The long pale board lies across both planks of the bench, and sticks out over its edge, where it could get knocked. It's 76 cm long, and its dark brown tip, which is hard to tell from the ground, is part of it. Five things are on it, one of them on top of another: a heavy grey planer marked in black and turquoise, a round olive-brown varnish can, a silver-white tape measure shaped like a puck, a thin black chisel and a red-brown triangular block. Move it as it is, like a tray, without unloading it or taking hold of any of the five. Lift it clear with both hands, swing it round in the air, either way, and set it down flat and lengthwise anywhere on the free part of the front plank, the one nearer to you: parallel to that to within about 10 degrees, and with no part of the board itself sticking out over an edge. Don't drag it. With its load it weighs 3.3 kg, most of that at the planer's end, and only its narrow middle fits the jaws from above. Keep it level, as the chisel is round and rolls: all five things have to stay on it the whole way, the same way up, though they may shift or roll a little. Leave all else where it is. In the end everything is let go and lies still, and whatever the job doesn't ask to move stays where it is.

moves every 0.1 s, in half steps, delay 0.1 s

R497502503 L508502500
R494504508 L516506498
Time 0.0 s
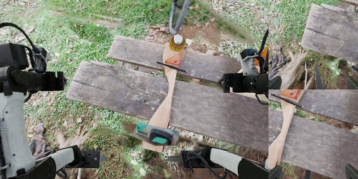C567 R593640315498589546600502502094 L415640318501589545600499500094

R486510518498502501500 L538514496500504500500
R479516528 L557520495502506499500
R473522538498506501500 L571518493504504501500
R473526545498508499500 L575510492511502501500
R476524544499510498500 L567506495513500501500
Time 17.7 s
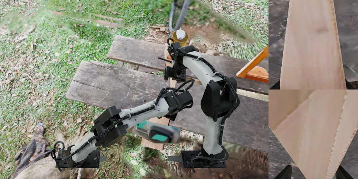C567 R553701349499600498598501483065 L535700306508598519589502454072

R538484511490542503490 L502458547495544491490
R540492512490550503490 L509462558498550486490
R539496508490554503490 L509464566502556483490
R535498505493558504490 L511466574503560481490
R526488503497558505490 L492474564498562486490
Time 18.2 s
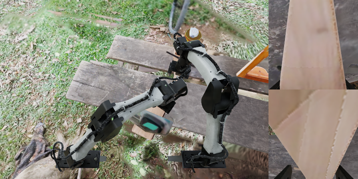C567 R560699353499600499591501460065 L531698316511598515575502434072

R519480503500560506490 L475480552494562493490
R504476499502558508490 L462482543488562495490
R495470497506558509490 L454486535486562495490
R486474487505558509490 L452486531486562495490
R481476474502558508490 L454488529486562493490
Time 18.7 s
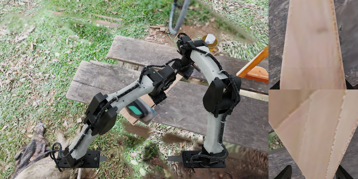C567 R561700353498600499574501433065 L523698326514599509550501414072

R479476462502560506490 L458488522487562491490
R482472455503560503490 L464486520489564489490
R484468448503562503490 L473486515490564486490
R486466442502564501490 L476486511490566484490
R486468433504564501490 L478492502488564485490
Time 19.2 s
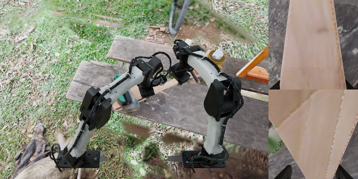C567 R557702346497600498550500414065 L512698332513599501521498402072

R485470429504564499490 L477498492486564485490
R485472427503562497490 L477504485484560488490
R485474429503558497490 L480510479482556488490
R490482432503554495490 L490514484486552487490
R495490433503550495490 L500518485490548484490
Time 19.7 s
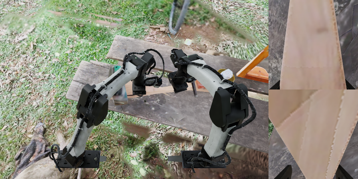C567 R553702334497600499522500402065 L506698334513599497491498400072

R497500435500544494490 L512526484491544482490
R499508436500540494490 L523534486492540479490
R505510443498536492490 L531538483492536477490
R511512447498532492490 L537538482492532477490
R514514451496528493490 L538538479490526478490
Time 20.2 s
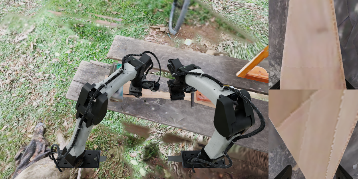C567 R551707325499600501505501400065 L505703333513599495474499403072

R514518451492524492490 L537536478490522478490
R512522453488520495490 L533534477487516481490
R510528452486516495490 L528532474485512483490
R507526455485516498490 L520534474484510488490
R502526454485514500490 L513540472483510492490
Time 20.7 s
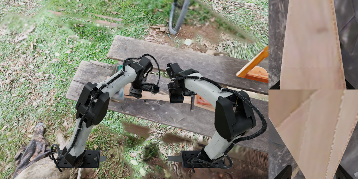C567 R552710324502600503502503400065 L506708334516599497471501404072

R503520456486514502490 L498556463479510499490
R501516456486514502490 L484572457473510507490
R502512454484514500490 L486566456473510507490
R503510449482514501490 L484560457473510507490
R504510445480514501490 L485558459473510507490
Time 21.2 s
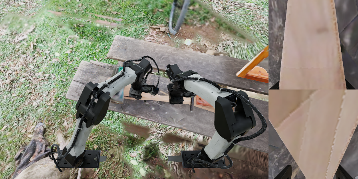C567 R552711323502600503502503400065 L506710333516599496471501404072

R507512440477514500490 L485558459473510507490
R505512441477514500490 L485558459475510507490
R503512441480514501490 L485558459475510507490
R502504446480514501530 L482558457473510507522
R503498448482514503530 L482554457473510507522
R500490452485514504526 L482544457473508509520
R496492453483512505500 L492556463473502507500
R497510441474514505500 L495590458468500511500
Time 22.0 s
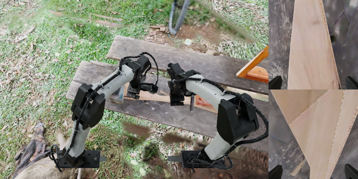C567 R552707325502600509502508400093 L504699333517599500467505406093

R498520432468514502500 L494610454464498514500
R495508435469514502500 L502596462468498511500
R492494440472514503500 L515578471472498505500
R490476449474514505500 L523558477475500500500
R491462451477516506500 L529546478475500498500
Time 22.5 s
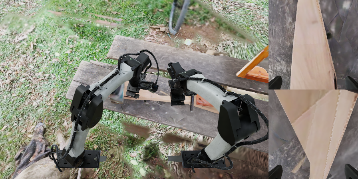C567 R552703325502600508502508400093 L504693333517599501467506406093

R490460449476516504500 L529546476475502498500
R493464444474514505500 L530552473473502499500
R495484441472514503500 L527572470469504502500
R494500438470514504500 L525588470468504502500
R494512438470514504500 L525600470466504503500
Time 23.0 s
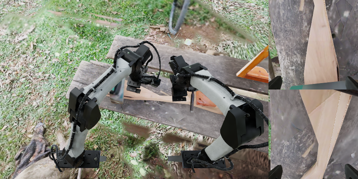C567 R552694327501599511501511401093 L505683335521598505467512406093

R493512442472514503500 L527604470466504503500
R491510444474514505500 L530602473467504501500
R490512447474514505500 L531606475467502501500
R492514446474514505500 L529610476467502501500
R492516446474514505500 L530612473467502501500
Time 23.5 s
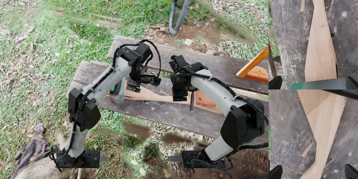C567 R552693326502599510501510401093 L505681335521598505467512406093

R490516447474514505500 L530612473467502501500
R490516447474514505500 L530612473467502501500
R488516449474512505500 L531614475467502501500
R489516457479510506500 L527614478468502502500
R489514468483508507500 L521614480471502506500
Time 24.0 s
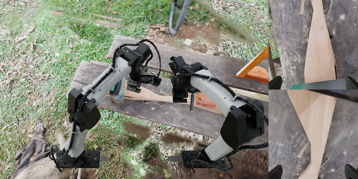C567 R552694322502600504497504400093 L506681333524597502467510406093

R494514479489506505500 L516612483473502507500
R496514486492502502500 L511604489476500511500
R500512492 L509582495484500509500
R502512493 L506556498489500507500
R503512495 L502534501493498506500
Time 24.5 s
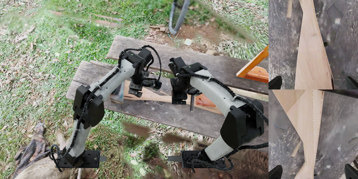C567 R551694320500600501494501400093 L508692331522597492465500406093

R503510497 L498520501
R502506501 L498510501
R501504502
R501504504 L499494502
R499504504 L499494502
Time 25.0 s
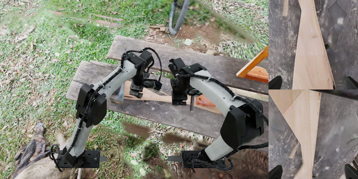C567 R551695319500600499494499400093 L509695331521597491466498406093

R499502502
L495500497
R499498504 L495504495
R499498504 L495502495
R499498502 L495502497
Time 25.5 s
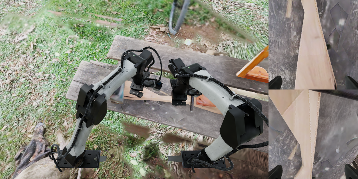C567 R551695319500600499494499400093 L509694332521597491466499406093

R499498504 L495502497
R499498502
R499498502
R499498502
hold
